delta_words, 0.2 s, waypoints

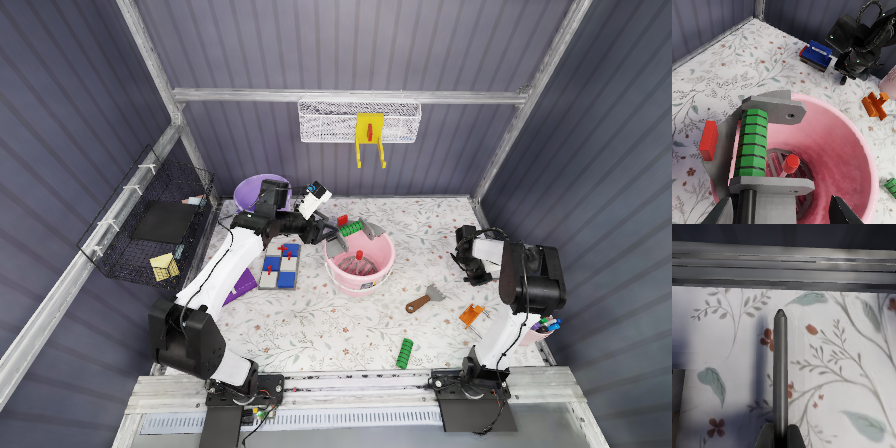R 512 844 468, 60 80 3, 6 -1 -100, 8. L -17 581 487, 80 48 36, 49 -19 -85, 53. Camera 878, 1 76 64, 100 -1 0

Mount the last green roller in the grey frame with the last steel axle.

R left 16 up 56 away 2 tipaway 7 ccw 1 tipleft 1 close 8 L right 32 up 23 near 9 tipnear 16 tipright 6 open 1
